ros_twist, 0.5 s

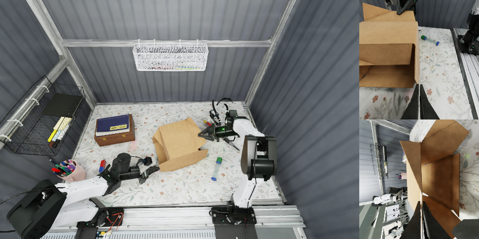R 353 -171 157, 11 91 -40, 13 -41 -90, 3. L 197 56 94, 29 -87 -41, -95 -30 -2, 0. Camera -128 -49 877, 64 -1 -77, -2 -100 0

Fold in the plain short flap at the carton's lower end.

right_twist: {linear: {x: 0.001, y: 0.000, z: 0.000}, angular: {x: 0.00, y: 0.00, z: 0.00}}
right_gripper: {position: 0.000}
left_twist: {linear: {x: 0.080, y: -0.035, z: 0.008}, angular: {x: -0.03, y: -0.03, z: 0.09}}
left_gripper: {position: 0.000}
